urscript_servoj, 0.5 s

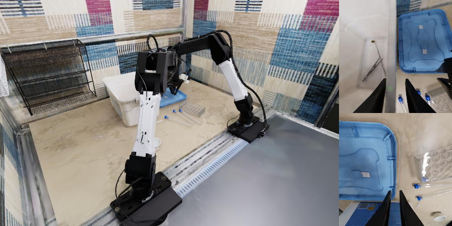R joints 17 124 106 -71 0 113, 402 -179 83, 0 1 -100, -99 10 0, 19. L joints -50 128 116 -50 -30 -33, 405 -58 146, 63 1 -77, -14 -98 -12, 39. Camera -327 460 564, 65 -54 -54, -64 -77 0
servoj([0.2941, 2.1561, 1.8440, -1.2405, -0.0064, 1.9685]) # right
rq_move(204) # right
servoj([-0.8794, 2.2296, 2.0314, -0.8778, -0.5309, -0.5720]) # left
rq_move(149) # left

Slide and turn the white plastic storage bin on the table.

rq_move(207) # right
servoj([-0.8797, 2.1797, 2.0090, -0.8687, -0.5247, -0.5758]) # left
rq_move(156) # left
